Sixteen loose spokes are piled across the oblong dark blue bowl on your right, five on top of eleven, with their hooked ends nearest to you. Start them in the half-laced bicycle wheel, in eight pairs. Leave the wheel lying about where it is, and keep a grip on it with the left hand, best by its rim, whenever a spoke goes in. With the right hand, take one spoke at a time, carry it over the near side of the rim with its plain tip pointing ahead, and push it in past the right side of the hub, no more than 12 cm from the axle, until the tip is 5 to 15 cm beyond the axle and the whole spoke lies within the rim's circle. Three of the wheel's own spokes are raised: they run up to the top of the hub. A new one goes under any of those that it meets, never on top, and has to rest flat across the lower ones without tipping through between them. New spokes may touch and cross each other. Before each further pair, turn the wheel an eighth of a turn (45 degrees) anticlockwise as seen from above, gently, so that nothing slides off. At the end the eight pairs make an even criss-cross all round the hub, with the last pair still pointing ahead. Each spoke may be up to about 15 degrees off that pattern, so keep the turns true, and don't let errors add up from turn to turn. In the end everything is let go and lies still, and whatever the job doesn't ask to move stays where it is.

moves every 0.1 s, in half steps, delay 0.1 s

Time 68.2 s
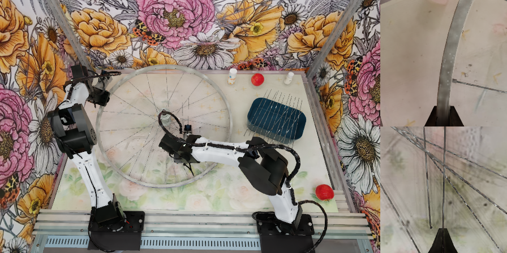C559 R501725351500592540600501499001 L407717418513588546593505464013

R498512506497494500514
R495512506497494500508
R495510506499494502509
R498510506
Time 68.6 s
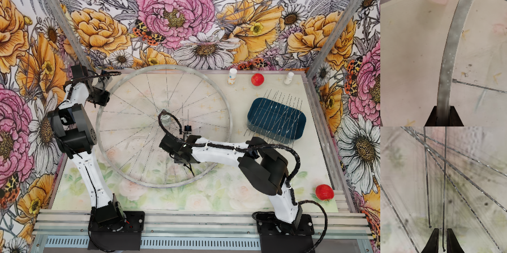C559 R501726351499592539600500500010 L407717418513588546593505464013

R498510506
R499510504
R499508504
R502508504
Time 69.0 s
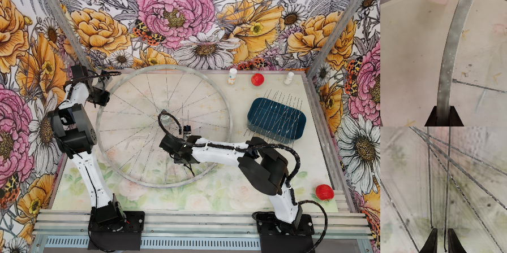C559 R500726351498592539600501502014 L407717418513588546593505464013

R503504502
R502500501
R502482497
R501466496
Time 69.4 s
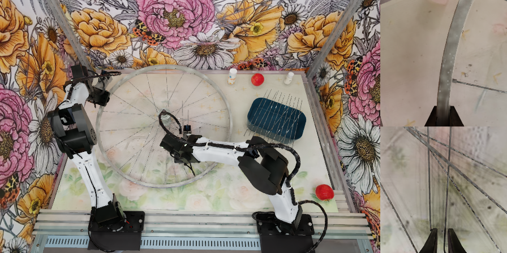C559 R500726351498592539600501503014 L407717418513588546593505464013

R507438495498502499500
R508410496502504501500
R527400511506514502500 L498502499
R551400522510522503500
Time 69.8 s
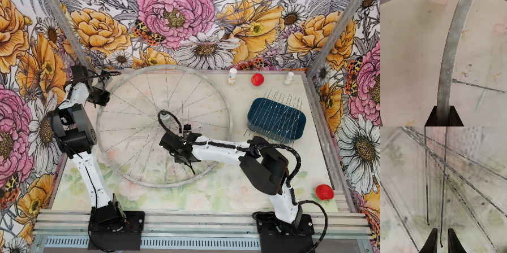C559 R501723351500593537600499503014 L407717418513588546593505464013

R559416529510526503500
R572432534513530500507 L500504497498498499500
R581448533514534498507 L499506494
R594456533514536496500 L498508493496496499500
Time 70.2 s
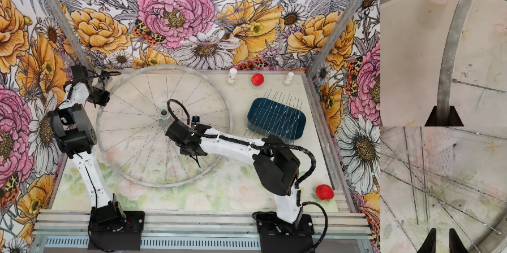C559 R509715355503592539600500492018 L407717418513588546593505464013

R571460523512528497500 L499508494
R572458521514528498500 L497508490496494499500
R576456519514528498500 L496510486494492498500
R591454520515532497500 L494512482491490498500
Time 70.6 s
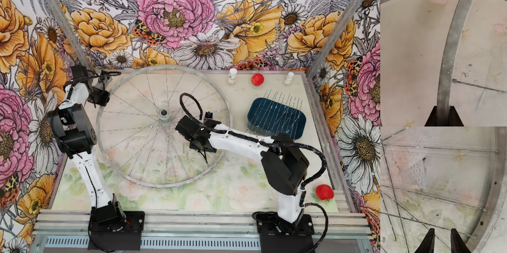C559 R520713359511591540598497480020 L407717418513588546593505464013

R572454521515528497500 L495510483491492498500
R574456512515528497500 L492510478491488498500
R580460505515528497500 L491512473491486498500
R597460503514530496500 L492512468488484499500
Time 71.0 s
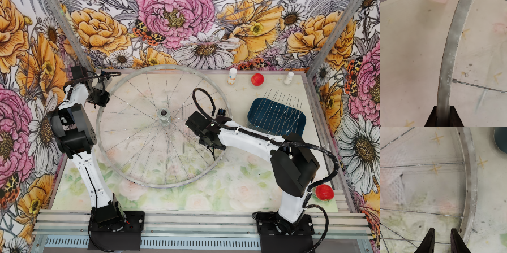C559 R531711361517590541595497468020 L407718418514587546593504464013

R576458507515526497500 L491504473490486500500
R575458505515524497500 L488492473493484502500
R579462496515524497500 L487488472495484503500
R596464491514528496500 L484488465495482503500
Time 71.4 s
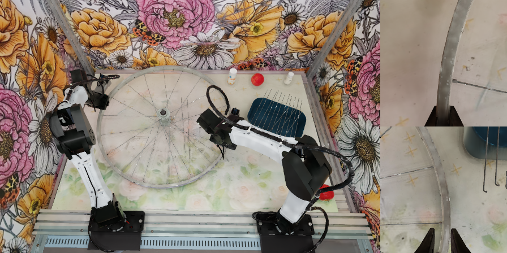C559 R543709361523588541590496457020 L406722415515588544594501467013

R584462497515526497500 L484484472496484505500
R579464496515524497500 L483482469496482505500
R584470490514524496500 L482480468498480506500
R595474486512526494500 L480478461497478508500
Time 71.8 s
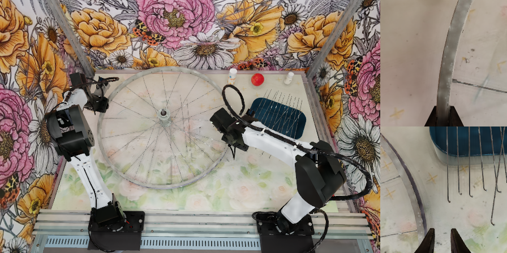C559 R555707360529587540585496447020 L405723411514589544596499471013

R577472492514522496500 L479478468497480508500
R572486496515520497500 L477478451498472506500
R572504496514516496500 L478480431498464506500
R564506497514514496500 L478480434498466506500
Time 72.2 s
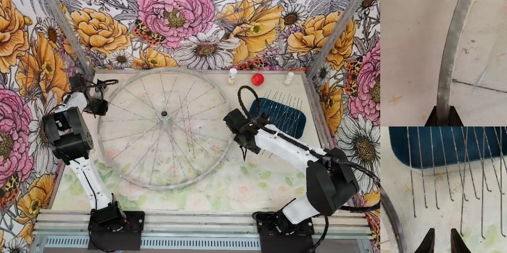C559 R568708358534586538579496439020 L405722406511589544597499476013

R540496504514508496500 L477478429498460506500
R514482511515502497500 L476478427499458507500
R504478514514500498500 L478478437502462507500
R507476511512502497500 L478476444501462508500
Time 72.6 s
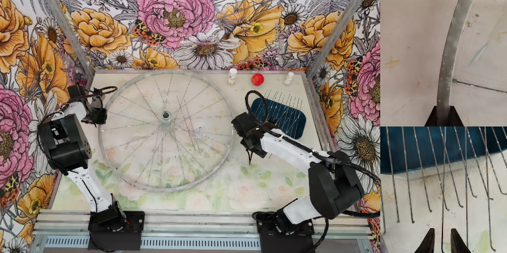C559 R574712356536586537576495436020 L405722393505590543599499490013

R508476506511502496500 L480478451504464508500
R509476505510502497500 L481478450504464508500
R509478505510502497500 L484478446504462508500
R508480503508502496500 L484480449504462508500
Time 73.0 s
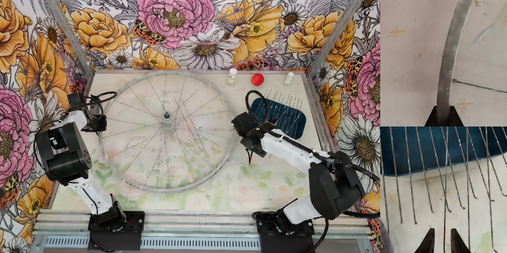C559 R574711357536585538576497436020 L405722384500591542600500502013

R506488502505502497500 L486482450504462508500
R506496499 L486480453504464508500
L485480455504464508500
L484478459505464509500
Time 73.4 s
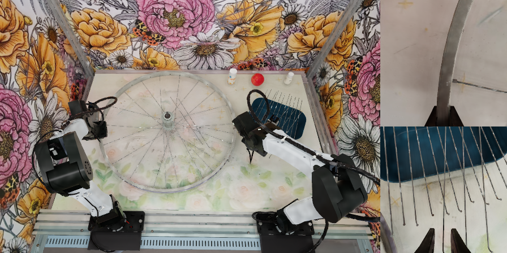C559 R575709358538583541576498435020 L406722375495591541599499514013

L486476463507466511500
L483476479509472512500
L486474486510474513500
L486472489510476513500
